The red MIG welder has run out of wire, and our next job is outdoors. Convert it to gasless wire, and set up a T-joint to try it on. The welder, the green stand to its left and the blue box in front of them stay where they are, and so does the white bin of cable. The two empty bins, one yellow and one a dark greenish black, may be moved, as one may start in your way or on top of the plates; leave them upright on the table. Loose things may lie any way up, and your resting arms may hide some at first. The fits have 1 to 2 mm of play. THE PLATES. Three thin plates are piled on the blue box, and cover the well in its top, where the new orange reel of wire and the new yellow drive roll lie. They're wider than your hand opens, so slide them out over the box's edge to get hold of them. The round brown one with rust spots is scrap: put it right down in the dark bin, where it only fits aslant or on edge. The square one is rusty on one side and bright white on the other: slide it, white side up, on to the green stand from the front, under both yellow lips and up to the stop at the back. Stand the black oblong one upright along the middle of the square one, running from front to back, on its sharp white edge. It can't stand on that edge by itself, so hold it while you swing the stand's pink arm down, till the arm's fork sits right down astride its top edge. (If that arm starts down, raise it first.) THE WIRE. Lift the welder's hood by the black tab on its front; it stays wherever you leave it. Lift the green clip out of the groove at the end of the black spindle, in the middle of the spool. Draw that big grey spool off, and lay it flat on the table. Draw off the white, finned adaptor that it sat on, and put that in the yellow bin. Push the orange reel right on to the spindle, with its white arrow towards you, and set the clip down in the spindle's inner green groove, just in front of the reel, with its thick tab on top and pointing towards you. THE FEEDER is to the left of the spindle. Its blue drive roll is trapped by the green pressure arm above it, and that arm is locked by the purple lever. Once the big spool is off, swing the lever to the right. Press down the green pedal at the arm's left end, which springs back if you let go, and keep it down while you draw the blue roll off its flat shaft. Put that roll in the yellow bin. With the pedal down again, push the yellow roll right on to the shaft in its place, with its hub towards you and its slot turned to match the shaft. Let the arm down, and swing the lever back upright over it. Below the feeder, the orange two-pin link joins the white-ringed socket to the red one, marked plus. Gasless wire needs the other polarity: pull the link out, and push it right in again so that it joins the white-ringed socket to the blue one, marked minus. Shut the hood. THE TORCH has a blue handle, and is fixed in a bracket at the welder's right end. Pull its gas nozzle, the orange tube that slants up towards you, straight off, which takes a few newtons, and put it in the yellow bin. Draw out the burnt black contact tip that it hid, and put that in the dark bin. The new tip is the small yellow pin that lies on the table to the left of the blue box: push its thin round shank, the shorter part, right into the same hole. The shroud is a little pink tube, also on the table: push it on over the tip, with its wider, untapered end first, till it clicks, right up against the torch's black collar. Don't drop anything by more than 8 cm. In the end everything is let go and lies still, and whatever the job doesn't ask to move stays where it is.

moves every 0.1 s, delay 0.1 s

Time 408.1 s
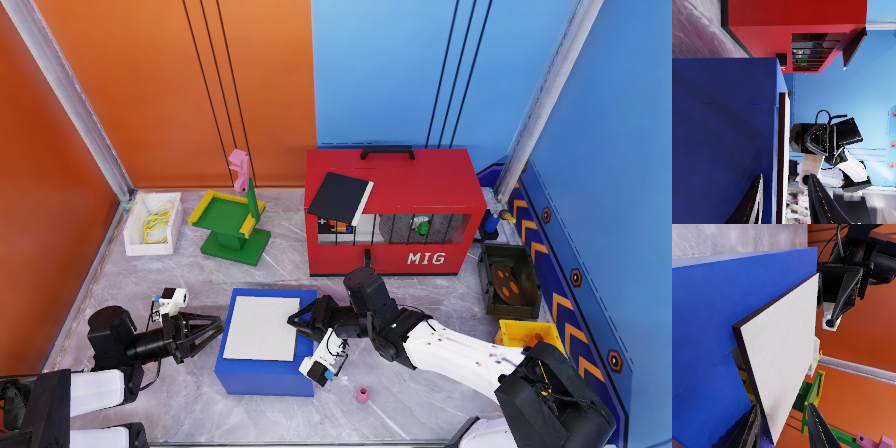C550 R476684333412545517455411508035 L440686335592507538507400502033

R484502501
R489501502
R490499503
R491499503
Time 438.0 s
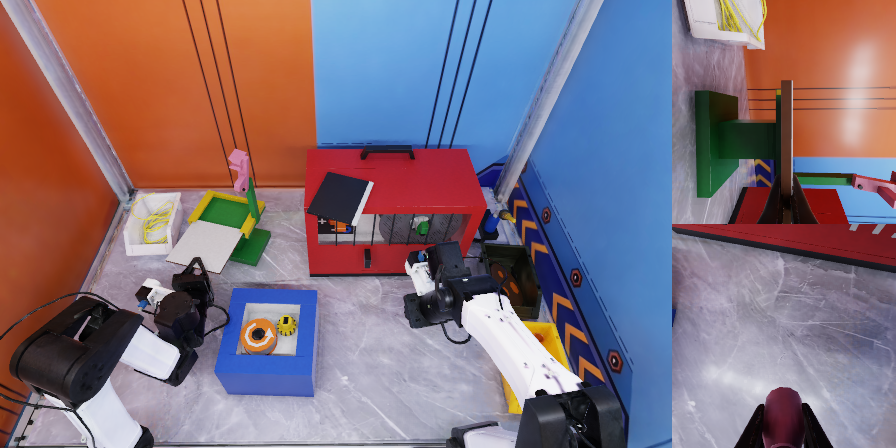C550 R539695347478591535595513527027 L418687375485504599502400505006

R511471537515501506490
R515469537516501505490
R522466541518502505490
R517469535516501504490
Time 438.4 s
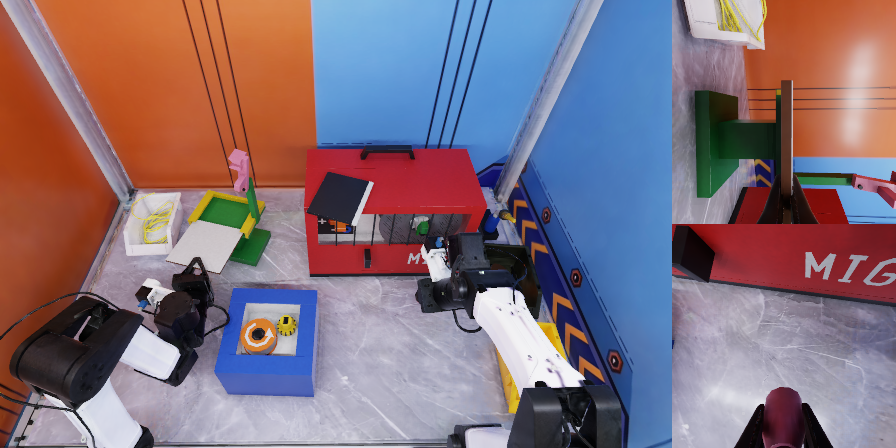C550 R545691355476586545596515522027 L418687375485504599502400505006

R517468533517500503490
R520466532517500503490
R528463535519502502490
R522466531517501501490
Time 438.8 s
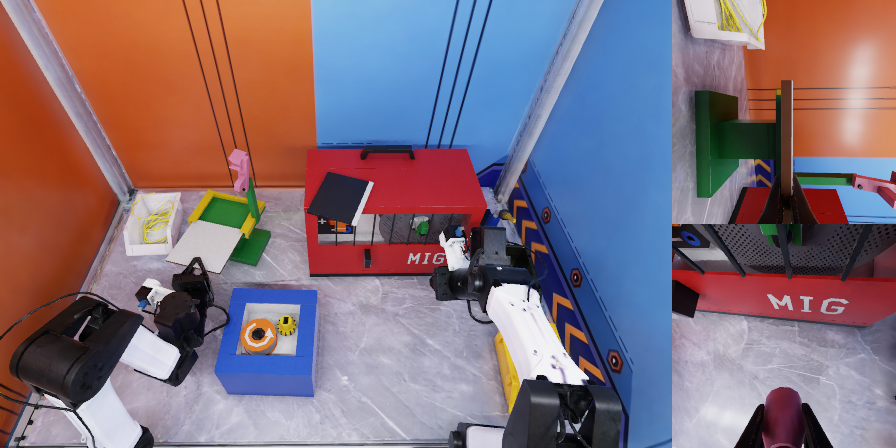C550 R553687362477581554597516518027 L418687375485504599502400505006

R522466529517500500490
R525464528517500500490
R533460530519502499490
R525464527517500499490
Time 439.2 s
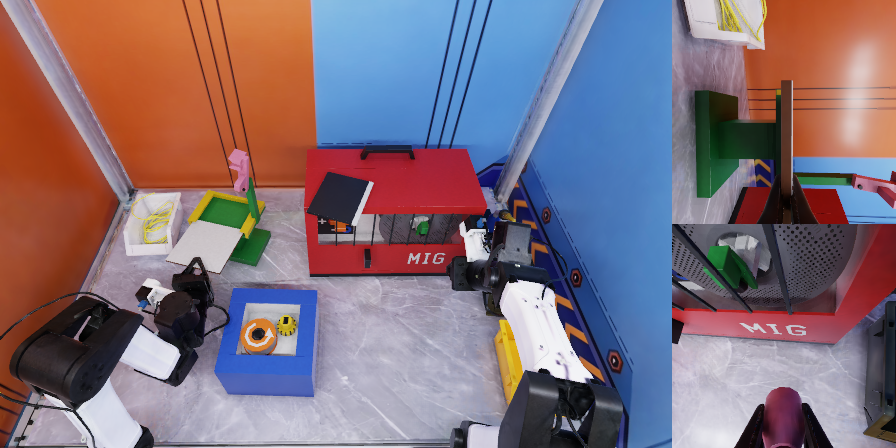C550 R564681368481574564598515512027 L418687375485504599502400505006

R525463524517499498490
R528462522518500497490
R536459523519501496490
R527462521517500496490
